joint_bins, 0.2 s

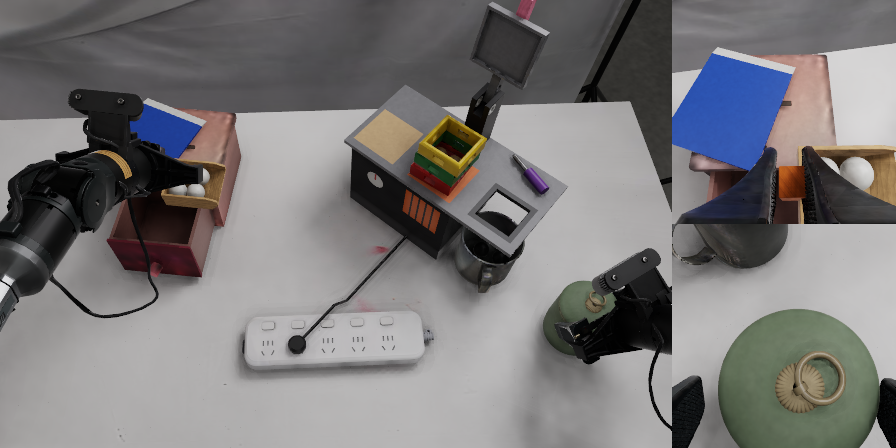R joints -42 91 -38 52 33 -94, 313 -341 84, 48 26 -84, 46 -89 -1, 94. L joints -8 99 -75 2 25 -2, 476 228 230, 72 -10 -68, -13 -99 0, 14. Camera 8 6 847, 51 -1 -86, -2 -100 0

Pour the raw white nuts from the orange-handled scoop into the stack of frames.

127 122 126 120 133 137 244 117 129 122 145 129 106 0
